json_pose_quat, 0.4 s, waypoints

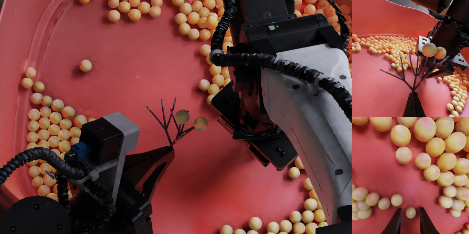R 353 -155 15, 0 0 -100, -71 -70 0, 24. L 314 -49 76, 68 -68 -26, -62 -73 29, 0. Camera 132 -74 792, 30 2 -95, 1 -100 -1
{"right": {"position": [0.353, -0.155, 0.015], "rotation": [0.000, -0.922, 0.386, 0.002], "gripper": 0.024}, "left": {"position": [0.314, -0.049, 0.076], "rotation": [0.316, 0.772, -0.188, 0.519], "gripper": 0.000}}

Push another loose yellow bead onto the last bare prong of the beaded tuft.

{"right": {"position": [0.354, -0.154, 0.015], "rotation": [0.002, -0.922, 0.386, 0.000], "gripper": 0.020}}
